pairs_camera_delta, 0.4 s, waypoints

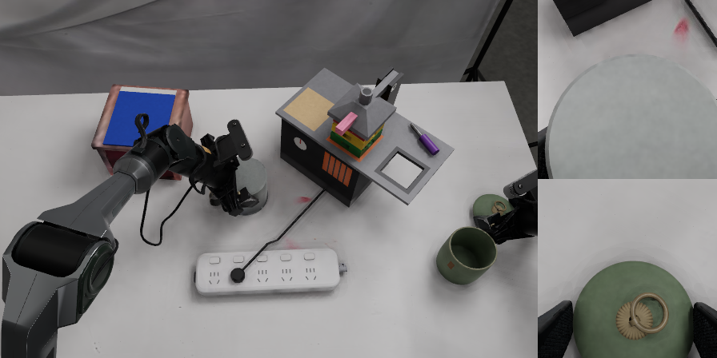R 430 62 922, -29 -7 95, 88 -40 24, 80. L -48 8 921, 52 25 82, 36 80 -47, 84. Camera 847, 0 -51 -86

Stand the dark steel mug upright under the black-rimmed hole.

R: position x=+0 y=+0 z=+0 grip=+16 | L: rotation rx=+0.1 ry=+0.0 rz=+0.1 grip=-41
